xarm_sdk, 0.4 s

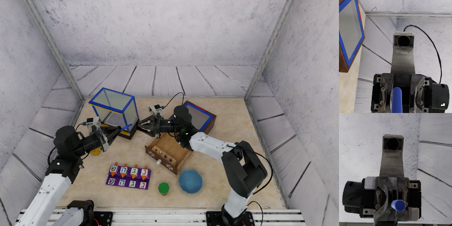R 293 82 290, -2 100 3, -1 3 -100, 24. L 273 162 294, 62 -78 -10, 7 -7 99, 8. Camera -141 -46 879, 65 0 -76, 0 -100 0
right.set_servo_cartesian([292.6, 82.1, 290.4, -88.5, 0.3, 1.2])
right.set_gripper_position(218)
left.set_servo_cartesian([272.5, 161.8, 294.1, 95.9, 0.5, 38.5])
left.set_gripper_position(72)

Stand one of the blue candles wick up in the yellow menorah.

right.set_servo_cartesian([307.3, 123.2, 222.6, -92.2, -28.6, 3.9])
right.set_gripper_position(219)
left.set_servo_cartesian([292.1, 239.3, 273.3, 133.4, 6.6, 54.1])
left.set_gripper_position(30)
